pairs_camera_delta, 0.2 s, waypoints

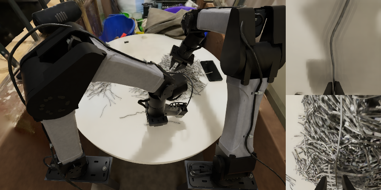R 143 -127 676, -29 50 82, 91 41 7, 23. L 47 110 580, 2 62 78, 14 77 -62, 5. Camera 549, -3 -60 -80

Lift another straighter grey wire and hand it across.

R: position x=+10 y=-13 z=-33 rotation rx=-0.1 ry=-0.3 rz=+0.1 grip=+1 | L: position x=-1 y=-48 z=-44 rotation rx=-1.9 ry=+0.1 rz=-8.3 grip=-4
